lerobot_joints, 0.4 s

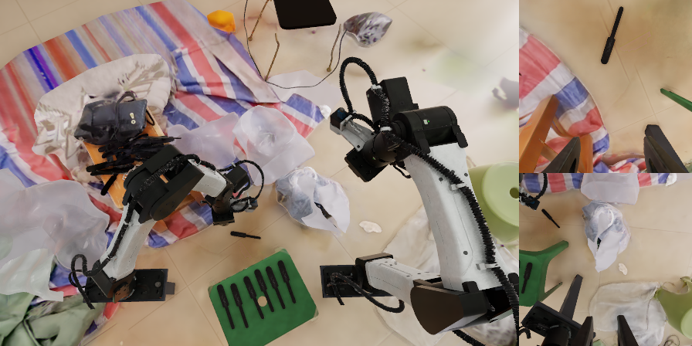R joints 9 75 82 -84 -1 -30, 239 -268 230, 23 6 -97, 63 -77 10, 20. L joints -45 138 66 -24 3 37, 223 77 -159, -12 3 -99, -98 -14 12, 54. Camera -33 -48 837, 38 0 -92, -2 -100 -1
{"right_j1.pos": 9.0, "right_j2.pos": 74.9, "right_j3.pos": 82.4, "right_j4.pos": -84.0, "right_j5.pos": -1.4, "right_j6.pos": -30.4, "right_grip.pos": 22, "left_j1.pos": -44.7, "left_j2.pos": 138.2, "left_j3.pos": 66.0, "left_j4.pos": -24.4, "left_j5.pos": 3.4, "left_j6.pos": 37.5, "left_grip.pos": 58}

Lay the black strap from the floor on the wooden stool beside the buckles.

{"right_j1.pos": -9.6, "right_j2.pos": 76.7, "right_j3.pos": 97.5, "right_j4.pos": -84.5, "right_j5.pos": -4.7, "right_j6.pos": -13.2, "right_grip.pos": 21, "left_j1.pos": -51.5, "left_j2.pos": 163.6, "left_j3.pos": 73.1, "left_j4.pos": -0.5, "left_j5.pos": 2.5, "left_j6.pos": 44.5, "left_grip.pos": 58}
